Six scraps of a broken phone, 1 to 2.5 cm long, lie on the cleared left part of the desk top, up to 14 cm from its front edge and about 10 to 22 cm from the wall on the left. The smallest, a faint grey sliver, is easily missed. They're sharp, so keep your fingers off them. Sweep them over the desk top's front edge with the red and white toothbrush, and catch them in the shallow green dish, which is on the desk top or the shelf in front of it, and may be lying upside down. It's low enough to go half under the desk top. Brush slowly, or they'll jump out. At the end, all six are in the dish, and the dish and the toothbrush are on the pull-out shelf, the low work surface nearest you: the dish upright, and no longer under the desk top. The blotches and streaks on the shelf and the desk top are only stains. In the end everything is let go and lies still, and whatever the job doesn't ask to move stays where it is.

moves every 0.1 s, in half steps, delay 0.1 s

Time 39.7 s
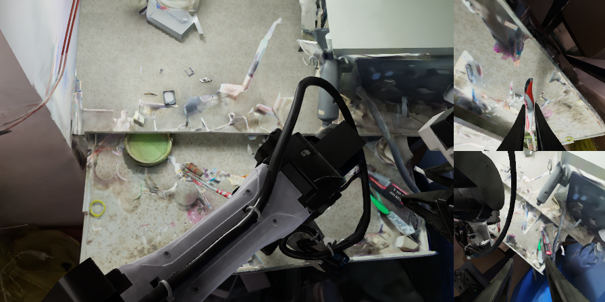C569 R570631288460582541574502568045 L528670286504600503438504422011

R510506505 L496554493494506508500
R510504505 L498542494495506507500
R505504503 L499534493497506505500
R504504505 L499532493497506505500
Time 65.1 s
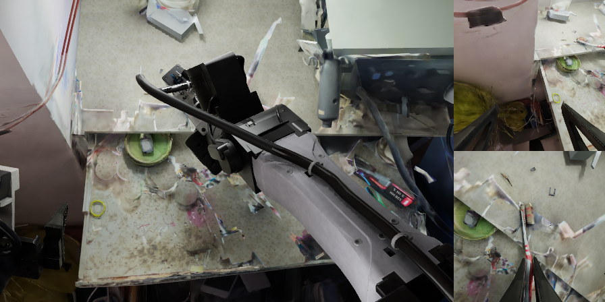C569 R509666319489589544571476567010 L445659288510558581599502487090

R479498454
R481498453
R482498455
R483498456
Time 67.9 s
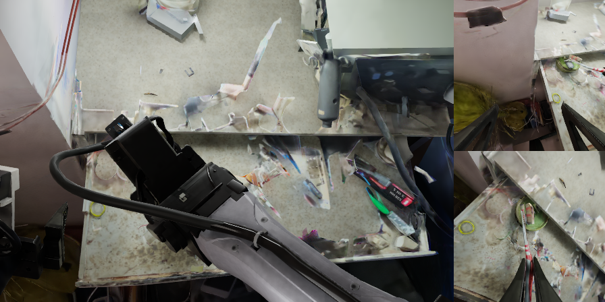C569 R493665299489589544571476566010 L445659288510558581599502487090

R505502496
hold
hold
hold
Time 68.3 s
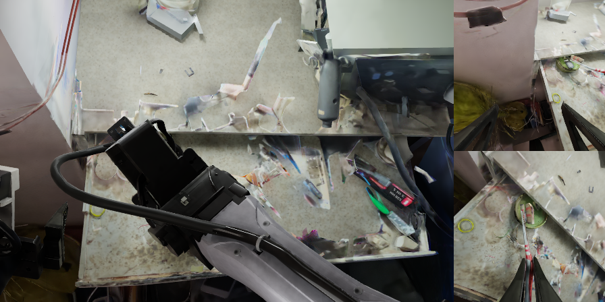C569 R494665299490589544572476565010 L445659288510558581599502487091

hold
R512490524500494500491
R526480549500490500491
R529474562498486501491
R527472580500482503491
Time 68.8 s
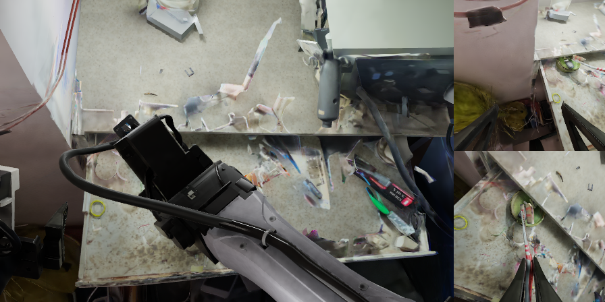C569 R497664301491590543571475566010 L445659288510558581599502487091

R521480585500476503491
R517498578497476503491
R523510575494474500491
R523510578494474500491
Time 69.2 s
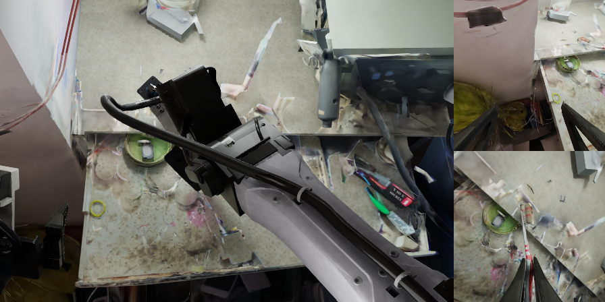C569 R504661313488589543567475570010 L445659288510558581599502487091

R520506575496474501491
R521504580497474503491
R522506581497474503491
R521506580497476503491
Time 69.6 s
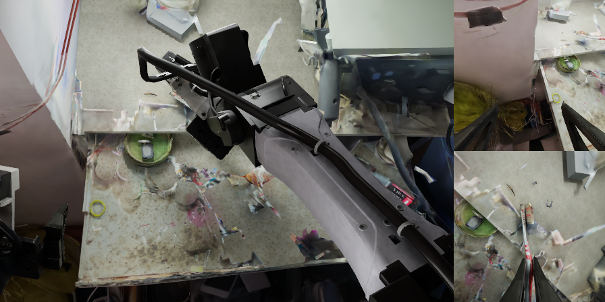C569 R510661324486591540561476576010 L445659288510558581599502487091

R524518577497480503491
R524528580498484504491
R523534573498488504491
R515528548498490504491
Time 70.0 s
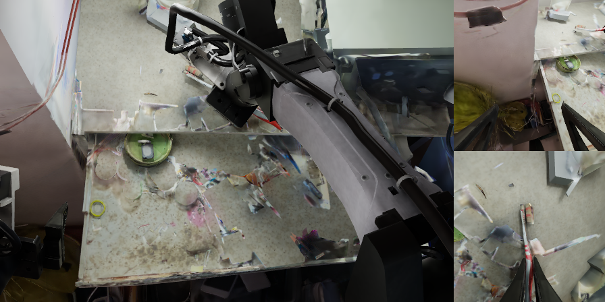C569 R515662335485591538557476579010 L445659288510558581599502487091

R502516527500492506491
R493506517500492506491
R493508517500494506491
R494508518500494506491
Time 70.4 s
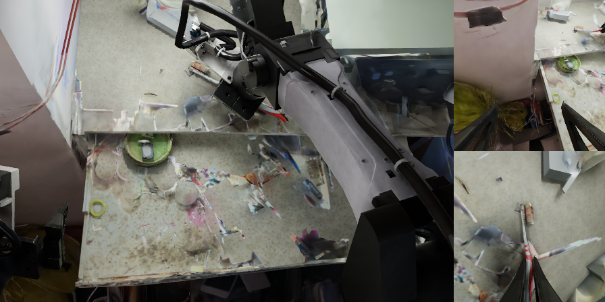C569 R517664338484591537555477580010 L445659288510558581599502487091

R495508515500496506491
R493504501503500503491
R490498485506504500491
R486502472
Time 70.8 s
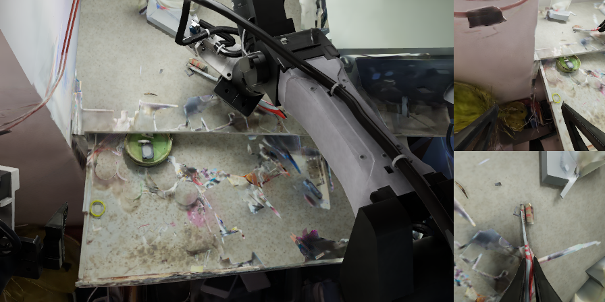C569 R516665340482590538555477581010 L445659288510558581599502487091

R490504458
R484500453
R482500452
R481500450
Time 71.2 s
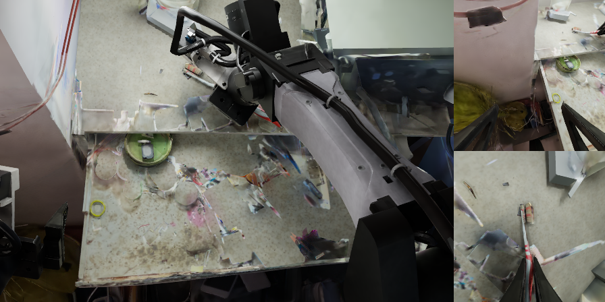C569 R514666337481590540555476580010 L445659288510558581599502487091

R483500449
R483498449
R483498449
R483498449
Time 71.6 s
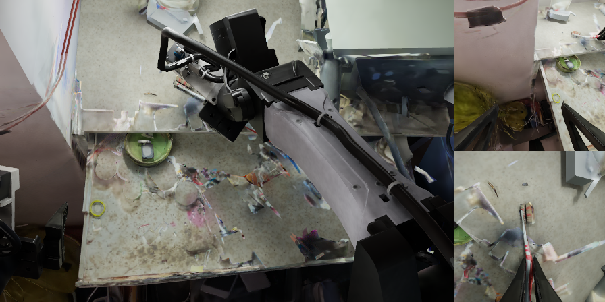C569 R511666331482590539555476580010 L445659288510558581599502487091

R484498451502504499491
R484498451
R487496451
R485496452
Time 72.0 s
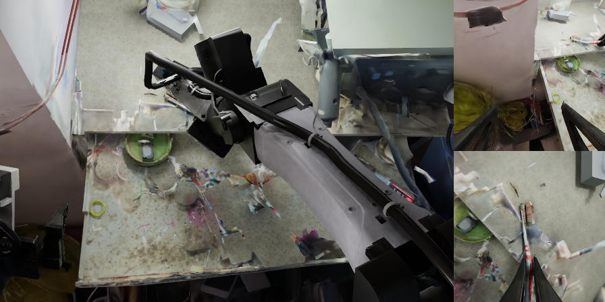C569 R508666325481590540555476580010 L445659288510558581599502487091

R485496452
R485496452
R486496454
R488496455
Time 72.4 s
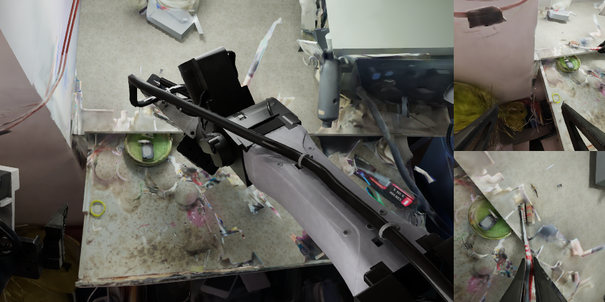C569 R504667318481590539554477581010 L445659288510558581599502487091

R489496457
R492496460
R493494464
R494494466
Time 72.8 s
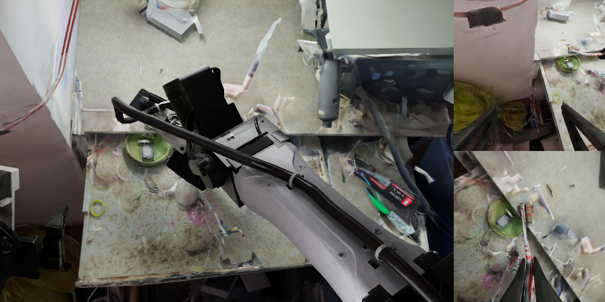C569 R501667313481590539554477581010 L445659288510558581599502487091

R495494467
R495494467
R495494467503504500491
R499494474
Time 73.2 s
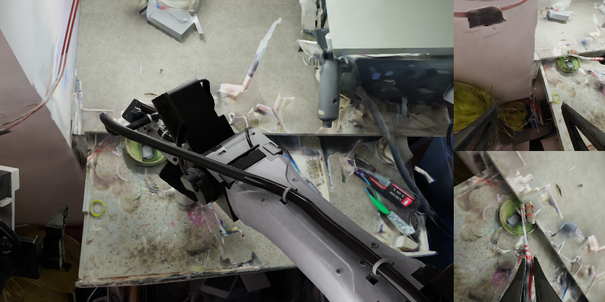C569 R499667309481590538554477581010 L445659288510558581599502487091

R499494477503504500491
R499492477504504499491
R497490479506504500491
R497488479506504500491
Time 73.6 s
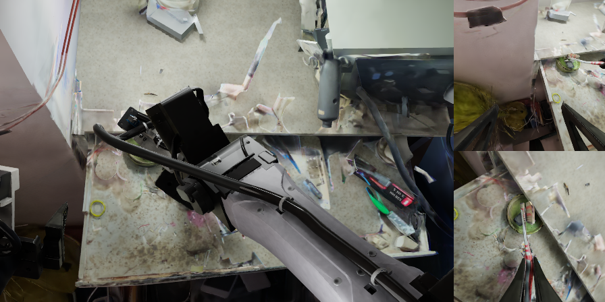C569 R497667306481591538554478581010 L445659288510558581599502487091

R499488477504506499491
R499490477504506499491
R501492480504506499491
R508494485504506499491
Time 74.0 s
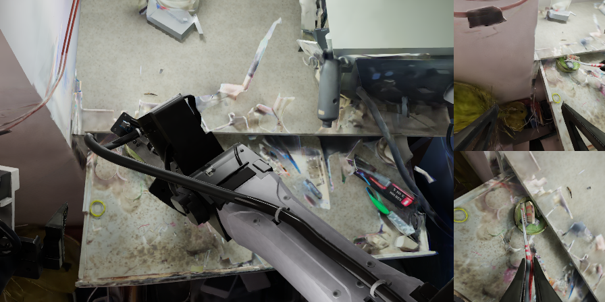C569 R496666304480590539554477581010 L445659288510558581599502487091

R509494489504504499491
R508492491
R506492492
R506492492
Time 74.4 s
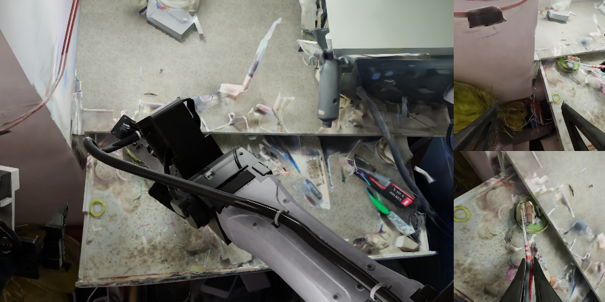C569 R496666303481590539555477581010 L445659288510558581599502487091

R506492495
R505496496
hold
hold
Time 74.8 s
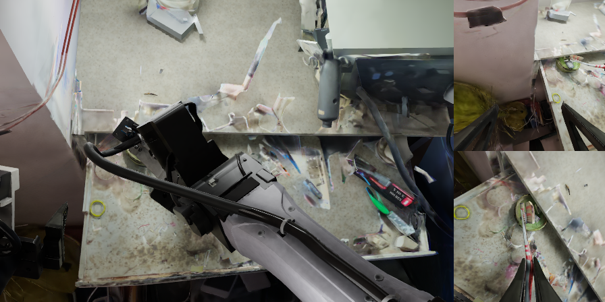C569 R497665302481589541556476579010 L445659288510558581599502487091

hold
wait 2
R504490529499492498491
R510480555499484496491
R510470582499476496491
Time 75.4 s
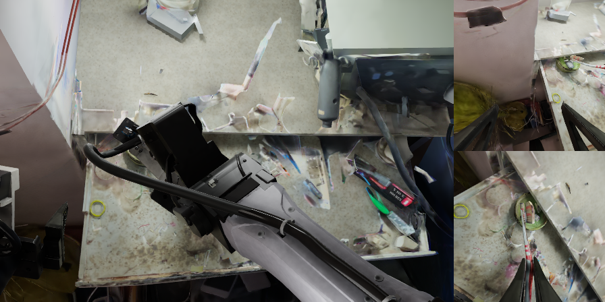C569 R497665303482590540555475580010 L445659288510558581599502487091

R503482568499480496491
R504500566496476495491
R505508570495472494491
R505510588496470495491
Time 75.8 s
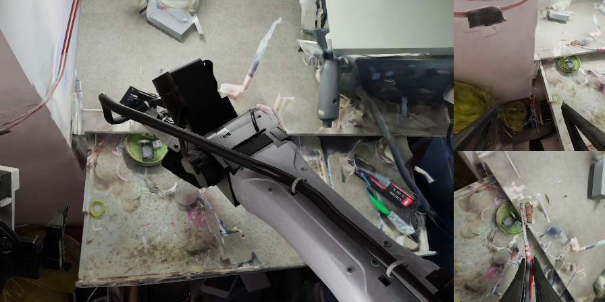C569 R500661314482590539548473584010 L445659288510558581599502487091

R506508569497476497491
R505508567497474497491
R505508573497470497491
R507508591497468497491
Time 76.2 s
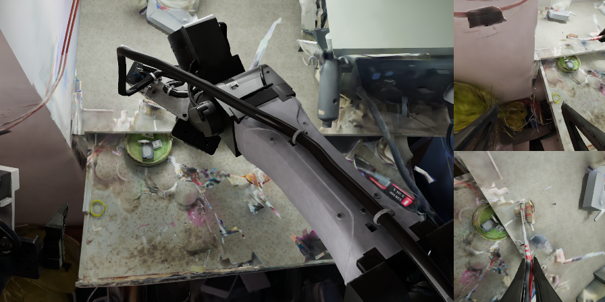C569 R502661323481591537540473588010 L445659288510558581599502487091

R509512566497474497491
R506522566498480501491
R505530570498484501491
R509538584497486503491
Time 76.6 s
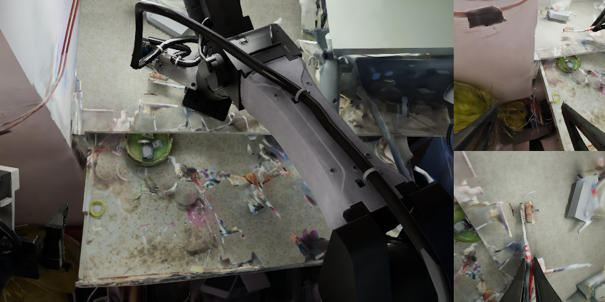C569 R504661335480592535530472591010 L445659288510558581599502487091

R511536559496490501491
R506526532496492501491
R499514511497492503491
R495508510498494504491
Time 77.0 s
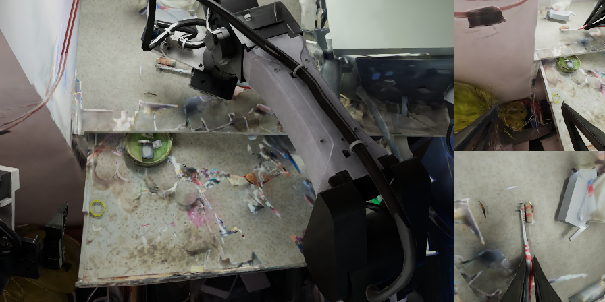C569 R506664345480592534527472592010 L445659288510558581599502487091

R495512507495494504491
R495512507495494504491
R497514505497496503491
R498508491501500502491
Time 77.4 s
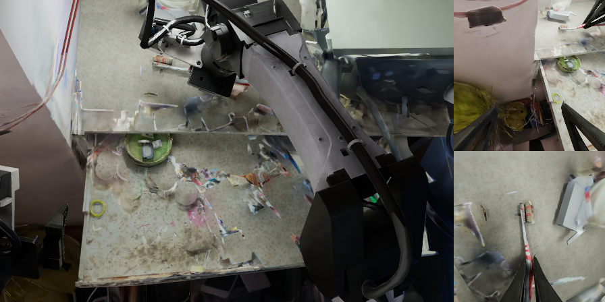C569 R504664346478592533525473593010 L445659288510558581599502487091

R497498479506504500491
R499500462
R504498452497506497491
R499498450499504496491
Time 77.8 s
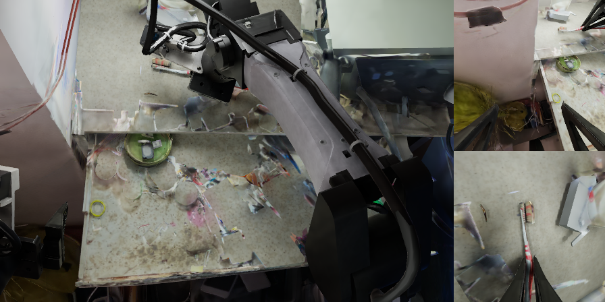C569 R504666344476590535526471592010 L445659288510558581599502487091

R497498447
R496498443
R496496443
R497496444
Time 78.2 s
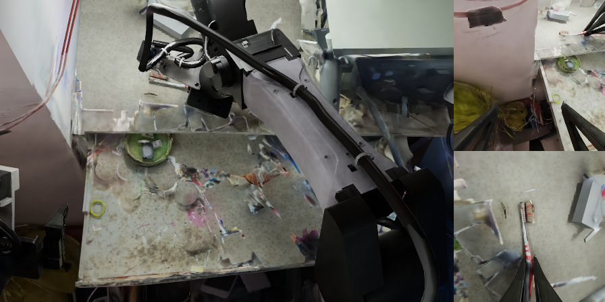C569 R503666338476591535526471592010 L445659288510558581599502487091

R497494444
R497494444
R497494444
R497492447
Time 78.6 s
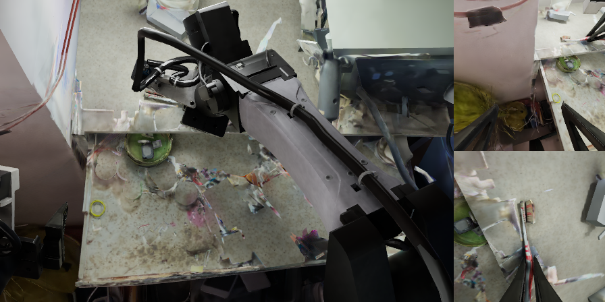C569 R502667331476591535526471592010 L445659288510558581599502487091

R500492448
R500492448
R500492448502506499491
R499492450502506499491
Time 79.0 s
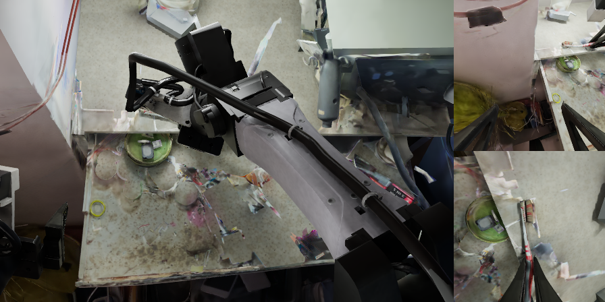C569 R501667324477591534525472593010 L445659288510558581599502487091

R501492455502506499491
R500492460503506497491
R501490462503504497491
R501490462503504497491
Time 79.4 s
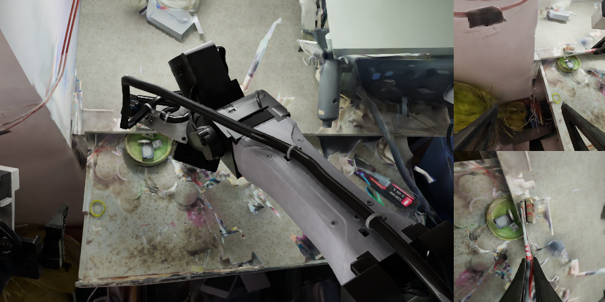C569 R500667318476591534526472593010 L445659288510558581599502487091

R503490463503504497491
R503490473503506497491
R503490476504506499491
R503488476504506499491
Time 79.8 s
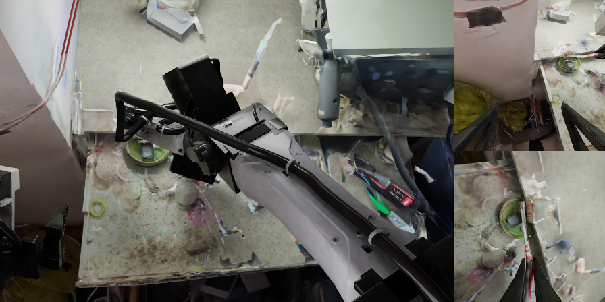C569 R499667314477591533525473593010 L445659288510558581599502487091

R505486475504506499491
R503484476504504499491
R503484476504504499491
R503484476504504499491
